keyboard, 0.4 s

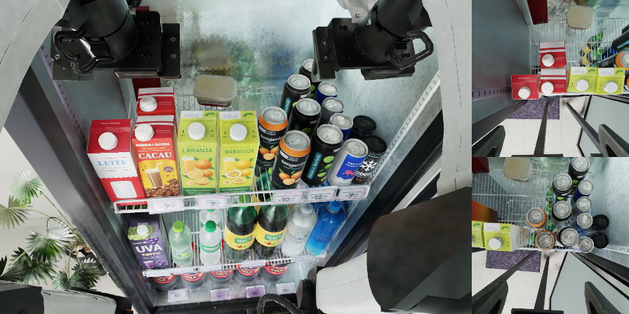R 176 298 398, -7 89 45, 99 1 14, 79. L -123 284 360, -4 87 50, 100 -1 9, 94. Camera 654, 5 79 62, 100 -6 0

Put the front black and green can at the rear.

esc
